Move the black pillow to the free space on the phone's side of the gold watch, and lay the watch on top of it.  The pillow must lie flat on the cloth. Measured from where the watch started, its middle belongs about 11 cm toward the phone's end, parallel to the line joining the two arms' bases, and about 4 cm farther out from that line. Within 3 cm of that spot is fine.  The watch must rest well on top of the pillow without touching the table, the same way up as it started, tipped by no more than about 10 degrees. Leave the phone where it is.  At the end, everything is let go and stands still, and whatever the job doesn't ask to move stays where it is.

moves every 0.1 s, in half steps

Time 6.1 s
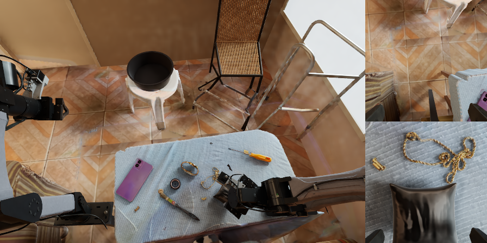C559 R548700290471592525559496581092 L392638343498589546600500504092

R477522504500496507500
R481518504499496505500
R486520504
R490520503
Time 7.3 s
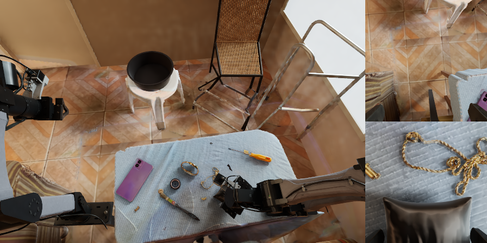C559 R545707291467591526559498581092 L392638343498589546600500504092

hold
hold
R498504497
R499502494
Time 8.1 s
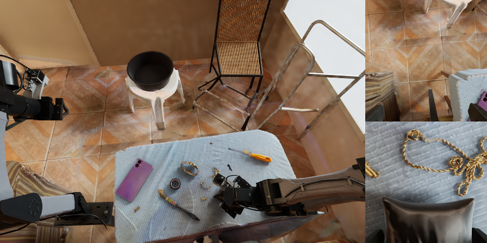C559 R545708291468592524557498582092 L392638343498589546600500504092

hold
hold
R500498500500500500495
R500498500500500500495
R500498500500500500492
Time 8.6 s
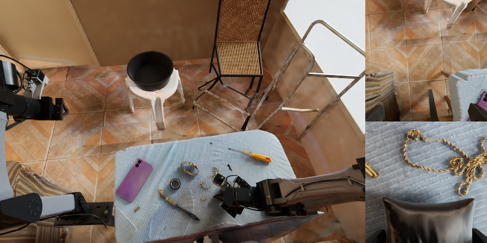C559 R545708291468592524557499582086 L392638343498589546600500504092

R500498500500500500492
R500498500500500500492
R500498500500500500492
R500498500500500500492
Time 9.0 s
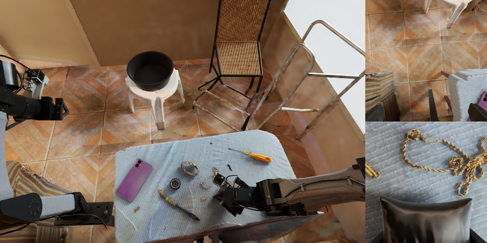C559 R545708291468592524557499582075 L392638343498589546600500504092

R500498500500500500492
R500498500500500500492
R500498500500500500492
R500498500500500500495
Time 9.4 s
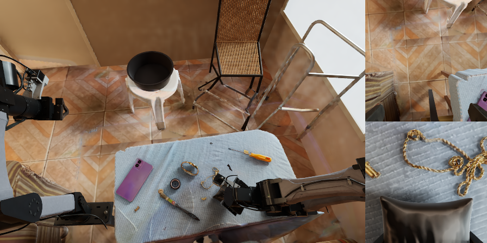C559 R545708291468592524557499582071 L392638343498589546600500504092

R500498500500500500495
R498478501500500500506
R497458502
R486418508500496500500
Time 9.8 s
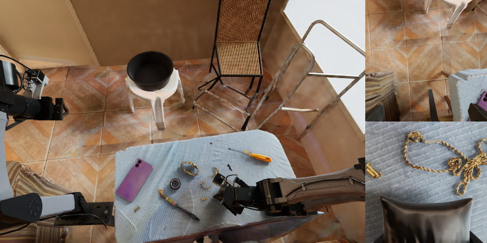C559 R544705291468592524557499582071 L392638343498589546600500504092

R478386513501494502500
R464402526500492500500
R459436533501488495500
R458470539500486488500
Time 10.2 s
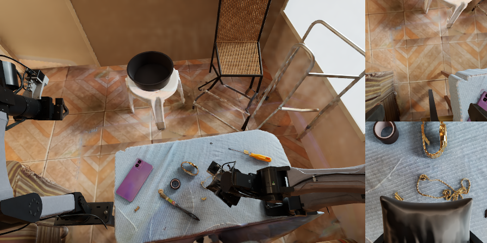C559 R535689297463590525557501582071 L392638343498589546600500504092

R472492524499486487500
R458496523499486491500
R446498527499486494500
R427498538500486496500
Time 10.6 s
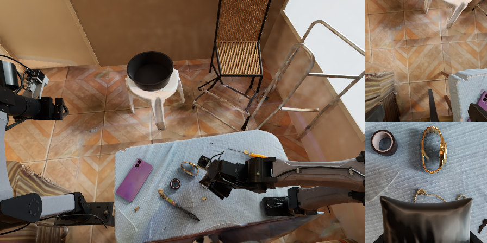C559 R528689302467592523553498585071 L392638343498589546600500504092

R441498530499488498500
R437496531499488503500
R429494533500488504500
R412492543500488504500
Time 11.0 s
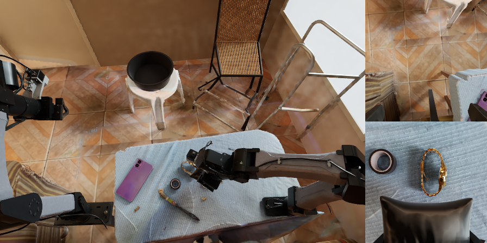C559 R521689307468592521550498587071 L392638343498589546600500504092

R427494534500490504500
R427494534501488506500
R425496535500488504500
R412496543500488504500
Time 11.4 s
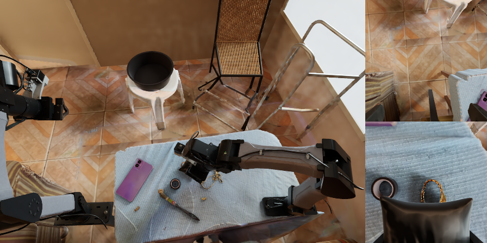C559 R511689314466592520547498588071 L392638343498589546600500504092

R432500534499490503500
R437502531498488501500
R438504532497488499500
R424504541497488499500
